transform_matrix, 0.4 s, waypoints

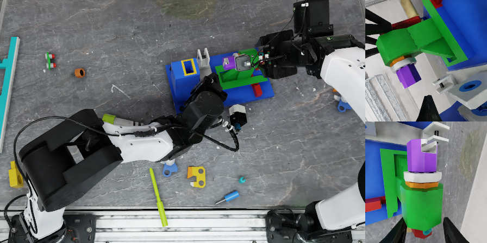R 412 -201 119, 45 34 -83, 83 19 53, 48. L 361 -83 99, 88 -34 -33, -16 45 -88, 0. Camera 3 6 815, 32 -1 -95, -1 -100 1
right matrix: -0.337 0.828 0.449 0.412 0.921 0.191 0.340 -0.201 0.196 0.528 -0.826 0.119; gripper: 0.048
left matrix: -0.449 -0.160 0.879 0.361 -0.828 0.445 -0.342 -0.083 -0.337 -0.881 -0.333 0.099; gripper: 0.000

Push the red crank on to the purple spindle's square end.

right matrix: -0.333 0.835 0.438 0.399 0.921 0.189 0.340 -0.210 0.201 0.517 -0.832 0.135
left matrix: -0.433 -0.150 0.889 0.357 -0.838 0.431 -0.335 -0.079 -0.332 -0.890 -0.313 0.107
